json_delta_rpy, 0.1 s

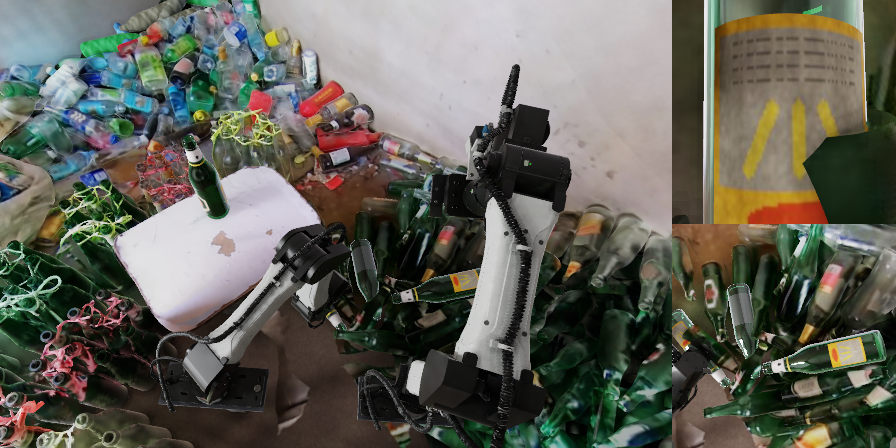R 281 -245 315, 47 1 -88, -2 -100 -2, 94. L 319 28 -232, 56 11 -82, 58 -76 29, 84. Camera -116 -38 853, 53 2 -85, 7 -100 2

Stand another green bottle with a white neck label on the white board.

{"left": {"grip": 0.73}}
